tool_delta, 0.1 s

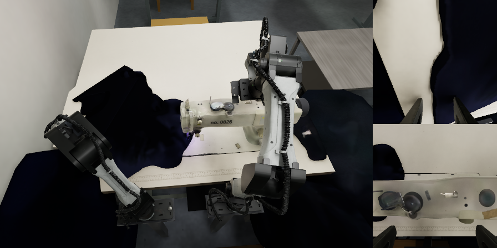R 201 533 461, -4 89 45, 100 1 8, 94. L -347 819 355, 32 94 -5, 89 -29 36, 37. Camera 838, -1 84 55, 100 1 0

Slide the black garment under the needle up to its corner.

L500499503500500500499
